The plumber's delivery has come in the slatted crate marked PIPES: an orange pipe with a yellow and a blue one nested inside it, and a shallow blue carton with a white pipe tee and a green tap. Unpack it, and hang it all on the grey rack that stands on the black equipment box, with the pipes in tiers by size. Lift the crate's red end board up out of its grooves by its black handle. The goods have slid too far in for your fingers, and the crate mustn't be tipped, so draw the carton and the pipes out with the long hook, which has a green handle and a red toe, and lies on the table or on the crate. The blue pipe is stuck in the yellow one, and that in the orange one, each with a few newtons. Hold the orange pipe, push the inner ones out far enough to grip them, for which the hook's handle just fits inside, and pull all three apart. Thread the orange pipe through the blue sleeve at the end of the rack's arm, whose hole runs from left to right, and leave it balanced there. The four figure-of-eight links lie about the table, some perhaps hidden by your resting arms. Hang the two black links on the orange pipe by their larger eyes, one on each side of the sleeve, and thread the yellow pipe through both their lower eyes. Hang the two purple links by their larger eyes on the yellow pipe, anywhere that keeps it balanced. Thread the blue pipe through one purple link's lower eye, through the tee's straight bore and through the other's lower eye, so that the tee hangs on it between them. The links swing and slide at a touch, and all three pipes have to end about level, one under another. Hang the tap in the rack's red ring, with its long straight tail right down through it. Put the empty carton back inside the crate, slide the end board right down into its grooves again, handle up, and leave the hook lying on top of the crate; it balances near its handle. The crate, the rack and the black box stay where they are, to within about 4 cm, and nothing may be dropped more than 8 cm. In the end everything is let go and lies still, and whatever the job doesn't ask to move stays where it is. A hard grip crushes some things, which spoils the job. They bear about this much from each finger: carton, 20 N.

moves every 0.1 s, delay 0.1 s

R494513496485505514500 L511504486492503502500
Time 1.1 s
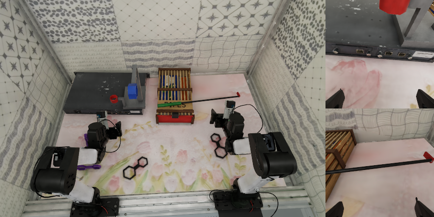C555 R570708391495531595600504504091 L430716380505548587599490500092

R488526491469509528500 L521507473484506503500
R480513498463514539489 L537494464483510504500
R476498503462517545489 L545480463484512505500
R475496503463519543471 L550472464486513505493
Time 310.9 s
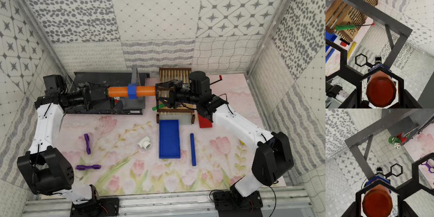C555 R492655382413524543500587451056 L440656381587526542500415553056

R493498500 L507499501
R494499500 L507500500
R496500501 L504499502
R499499501 L501499502
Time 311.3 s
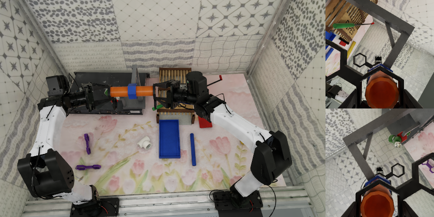C555 R490655382413524543500587451056 L443656380587526542500415553056

L499499503
L499499502
L499499502
hold
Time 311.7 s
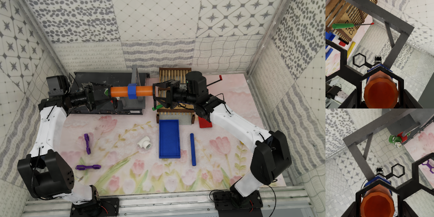C555 R490655382413524544499587452056 L443656380587526542500415553056

hold
hold
hold
hold
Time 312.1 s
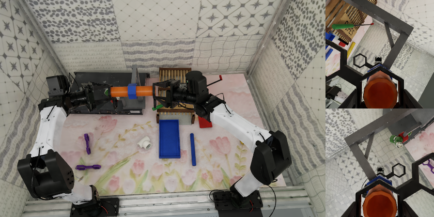C555 R490654382413523544499588452056 L443656381587526542500415552056

hold
R496501500 L503499503
R492500501501499500490 L506498505500499499490
R482500502 L516497504
R478501503 L522498503
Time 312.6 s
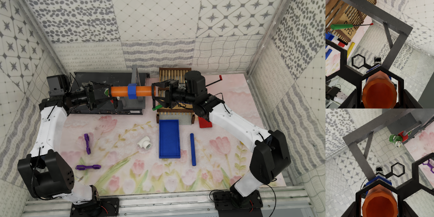C555 R487655382413524543500587451056 L444656382587525543499415552056

R481500503 L518499501
R485498503 L515498501
R488497503 L512500501
R487498502 L512501500
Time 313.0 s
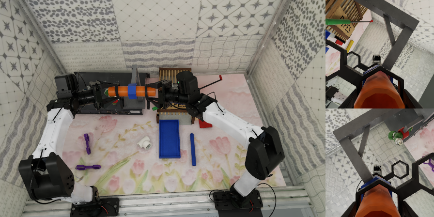C555 R481655381413524542501587451056 L451656382587525542499415552056

R488498502 L512501499
R490498502 L510500500501500500490
R493498502 L506500500
R493499502 L505501500
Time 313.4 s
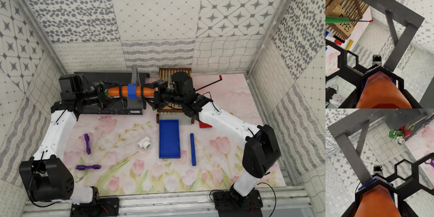C555 R478655381413525543501587451056 L454656381587525542499415553056

R493499501501500501490 L506502499
R491499501 L508503497500501500490
R492499501 L507502497
R495499501 L504501498
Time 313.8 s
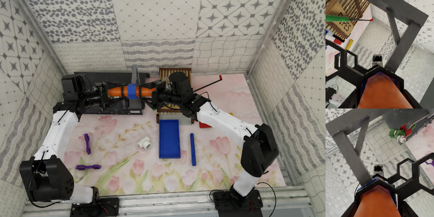C555 R476655381413524543501588452056 L456656381588525541499415553056

R498500501
hold
hold
hold
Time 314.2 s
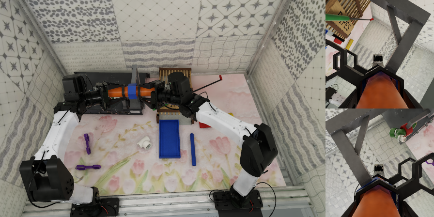C555 R475655381413524543501588452056 L457656381588525541500415553056

hold
hold
hold
hold
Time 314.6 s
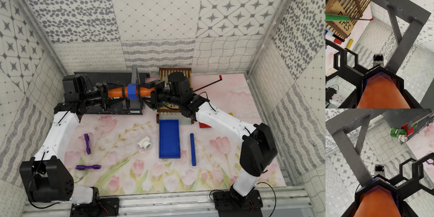C555 R475655381413523543500588452056 L457656381588525541500415552056

hold
R500503500
R500503499
R500503499
R500503499499499499521 L500500500500500500522
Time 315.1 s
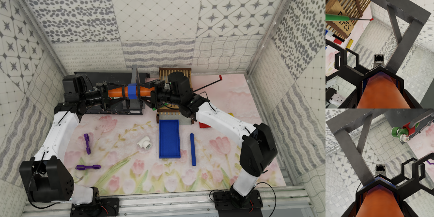C555 R475654382413523543500588453056 L457656381588525541500415552056

R500503499499499499521 L500500500500500500522
R500503499499499499520 L500500500500500500520
R500503500
R500503500
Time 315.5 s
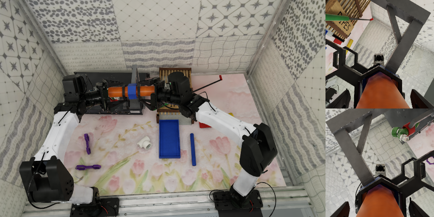C555 R475654382413523543500588453076 L457656381588525541500415552077

R501502500
hold
hold
hold
